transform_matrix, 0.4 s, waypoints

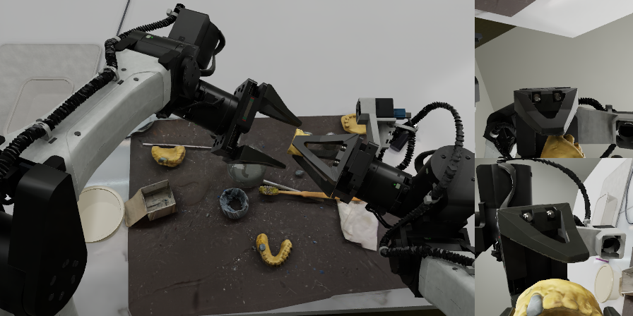R 286 -86 217, 50 87 1, 25 -13 -96, 55. L 302 -64 210, -23 -89 -40, 88 -37 31, 62. Camera -16 7 702, 51 -1 -86, -1 -100 0
right matrix: 0.831 0.252 0.497 0.286 -0.478 -0.134 0.868 -0.086 0.285 -0.958 0.009 0.217; gripper: 0.055
left matrix: 0.424 0.876 -0.230 0.302 0.283 -0.370 -0.885 -0.064 -0.860 0.310 -0.404 0.210; gripper: 0.062

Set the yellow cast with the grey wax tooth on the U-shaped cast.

right gripper: 0.050
left matrix: 0.476 0.853 -0.213 0.298 0.269 -0.372 -0.888 -0.067 -0.837 0.366 -0.407 0.219; gripper: 0.061
